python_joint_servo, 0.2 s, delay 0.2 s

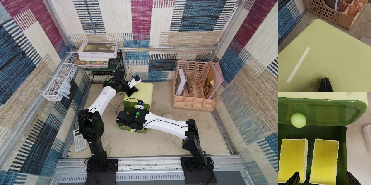R joints 71 119 117 -80 38 79, 240 58 202, 61 -10 -79, -18 -98 -1, 65. L joints -17 107 100 -42 35 36, 441 73 240, 33 -71 -63, -91 -42 -1, 0. Camera -115 54 906, 63 0 -78, -2 -100 -2
right.servo_j([1.238, 2.071, 2.040, -1.400, 0.655, 1.371])
right.gripper.move(0.065)
left.servo_j([-0.289, 1.875, 1.751, -0.740, 0.614, 0.634])
left.gripper.move(0.000)

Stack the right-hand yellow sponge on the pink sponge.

right.servo_j([1.136, 2.204, 2.027, -1.381, 0.493, 1.398])
right.gripper.move(0.077)
left.servo_j([-0.294, 1.886, 1.741, -0.746, 0.597, 0.628])
